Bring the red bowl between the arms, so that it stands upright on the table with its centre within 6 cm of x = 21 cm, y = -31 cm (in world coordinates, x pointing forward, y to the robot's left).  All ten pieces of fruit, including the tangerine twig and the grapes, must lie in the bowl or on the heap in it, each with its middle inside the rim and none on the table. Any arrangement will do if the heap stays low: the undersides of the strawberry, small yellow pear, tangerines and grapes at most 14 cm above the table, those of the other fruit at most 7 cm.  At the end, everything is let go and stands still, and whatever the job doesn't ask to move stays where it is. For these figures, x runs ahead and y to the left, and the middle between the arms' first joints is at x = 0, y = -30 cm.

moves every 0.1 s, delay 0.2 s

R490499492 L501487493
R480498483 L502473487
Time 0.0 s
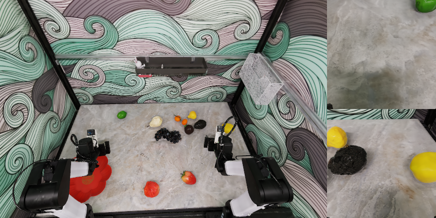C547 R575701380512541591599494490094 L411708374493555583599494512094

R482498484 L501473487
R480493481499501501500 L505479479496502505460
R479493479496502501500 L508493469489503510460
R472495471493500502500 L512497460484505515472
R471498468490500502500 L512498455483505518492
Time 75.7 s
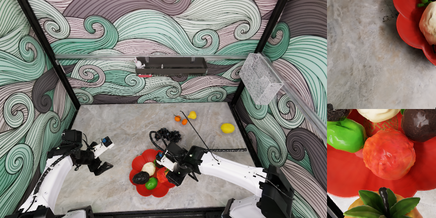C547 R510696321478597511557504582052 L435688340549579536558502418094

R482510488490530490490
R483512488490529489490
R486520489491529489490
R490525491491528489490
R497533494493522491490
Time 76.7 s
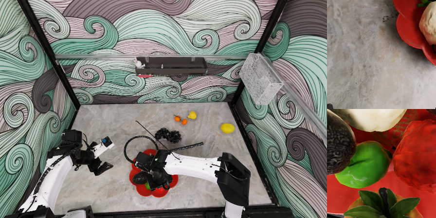C547 R495706315497600502592502540052 L435688340549579536558502418094

R505512498499501498519
R507508497499501497519
R508509497498500497517
R508509497498500497500
R509493496498500497500
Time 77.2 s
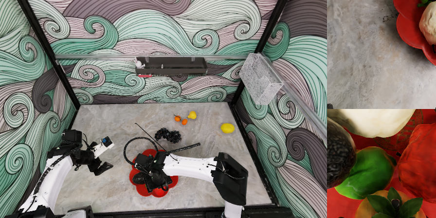C547 R494709316496600502592503539069 L435688340549579536558502418094

R509477496498500497500
R515460502501506496524
R519447508504513496524
R531455515505517494513
R541469520505519492500
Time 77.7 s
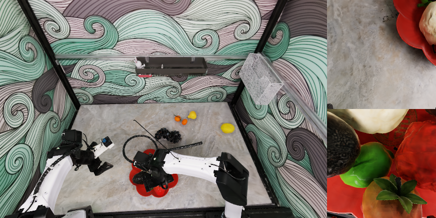C547 R494702316497600502593502537087 L435688340549579536558502418094

R548487526505519490500
R549495528505519490500
R546499528506518491500
R546503527506517491500
R546506527506517491500
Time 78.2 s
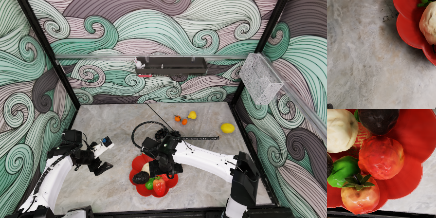C547 R504690325501600509599498515094 L435688340549579536558502418094

R545507528506516491500
R544506529507516492500
R543505529508516493500
R542505529508516493500
R541504530508517493500
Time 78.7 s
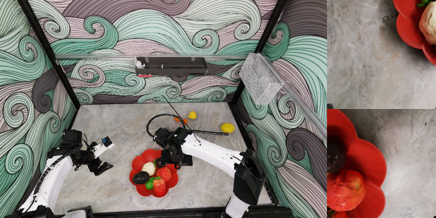C547 R518691337510598515599491493094 L435688340549579536558502418094

R541505530508517493500
R542506529507516493500
R542507529507516493500
R542508528507516492500
R541509528506516492500
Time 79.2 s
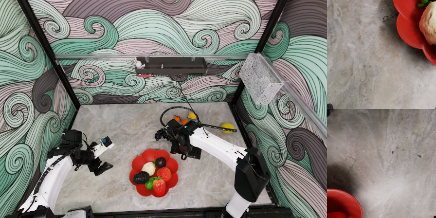C547 R531691349517596520595489470094 L435688340549579536558502418094

R541511528505516491500
R541512529505517491500
R540511530505517492500
R539507532507517493500
R539505533507517493500
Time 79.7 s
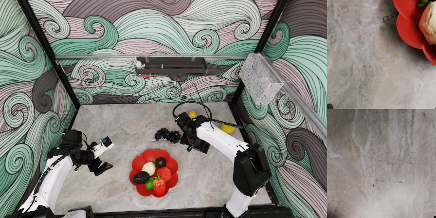C547 R545693360527594522585487450094 L435688340549579536558502418094

R539505532507517492500
R539507532506516492500
R539507531506516492500
R540507530506517492500
R540506530506517492500
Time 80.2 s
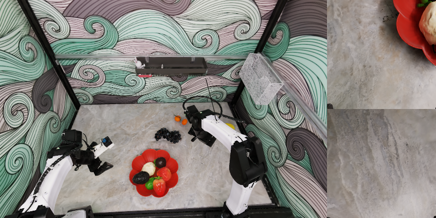C547 R557693373536590523572489432094 L435688340549579536558502418094

R541507530506517492500
R541507529506517492500
R541508528505518492500
R541508527505518492500
R541508527504518492500
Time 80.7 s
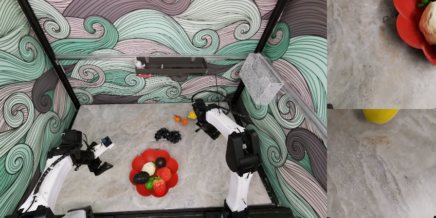C547 R570694386544587523555493417094 L435688340549579536558502418094

R540508523503517493500
R536508518502515493500
R532509511501513493500
R523509503498509494500
R520510502498508494500
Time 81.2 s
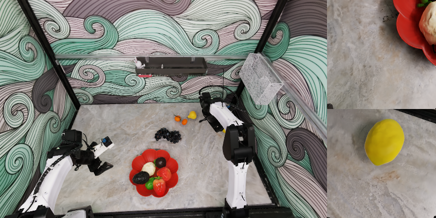C547 R582695399551583521537501407094 L435688340549579536558502418094

R519510502497507494500
R520510503497507494500
R519510502497506495500
R520510500497506495500
R518510499497506495500
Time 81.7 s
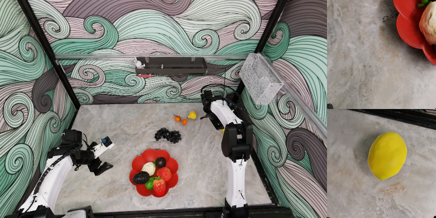C547 R585695403554582520530504405094 L435688340549579536558502418094

R517510500497506495500
R516511500496505495500
R515511498495504495500
R513511495495503495500
R512511494495502495500
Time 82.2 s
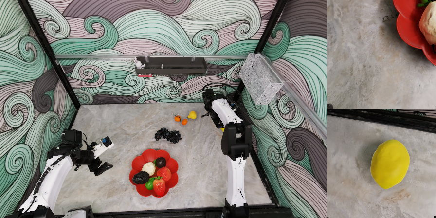C547 R588695405556581519525505403094 L435688340549579536558502418094

R511511494495502495500
R511511494495502495500
R511511494495502496500
R509510494495502497500
R506508495496501498500
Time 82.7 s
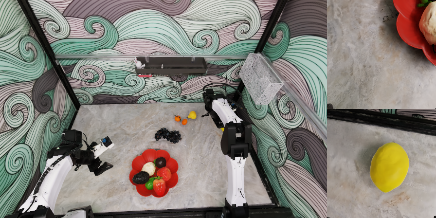C547 R590695405557580518524504403094 L435688340549579536558502418094

R503504497
hold
hold
hold
hold
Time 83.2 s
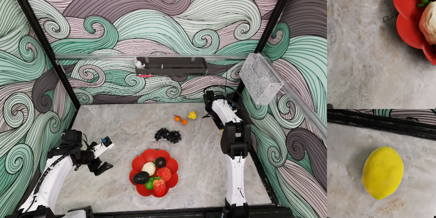C547 R592697404560579514523500403094 L435688340549579536558502418094

hold
R504511501500501500500
R510522502500503500500
R516532504500505500500
R521537506501506500500
R523537508502505499500
R523534508503504499500
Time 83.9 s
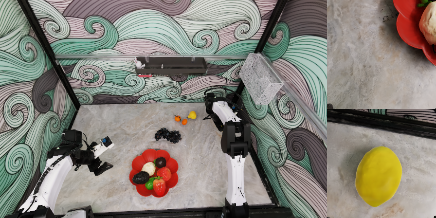C547 R595704404560579511520498402094 L435688340549579536558502418094

R521530510504502499500
R520529510504501500500
R517524510504500500500
R514522509
R508513509
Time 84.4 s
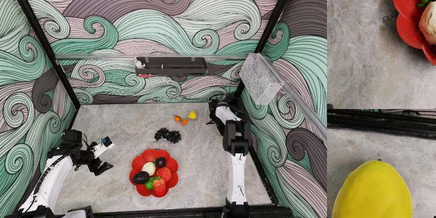C547 R604717404561579507514498401094 L435688340549579536558502418094

R503507508
R499499507502498500460
R497494506502498500460
R498495505501498500460
R499495505502499500460
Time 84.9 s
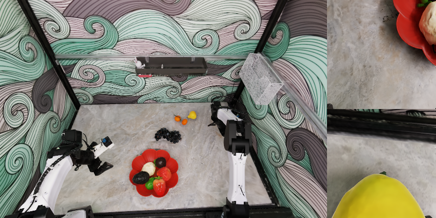C547 R607721405561579507514499401068 L435688340549579536558502418094

R499495505502499500460
R499495506502499500460
R499481505502499500460
R499468505
R492451500
